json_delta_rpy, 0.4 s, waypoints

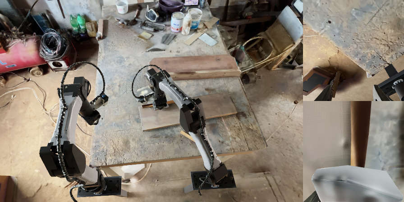R 430 -45 55, 0 -1 -100, 99 14 0, 75. L 280 293 194, -1 0 -100, -70 -71 0, 54. Camera -87 18 975, 50 -2 -87, -5 -100 -1

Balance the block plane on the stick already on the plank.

{"right": {"position": {"x": -0.2, "y": 0.7, "z": 5.7}, "rotation": {"roll": 0.3, "pitch": -0.2, "yaw": -0.2}, "grip": 0.38}}
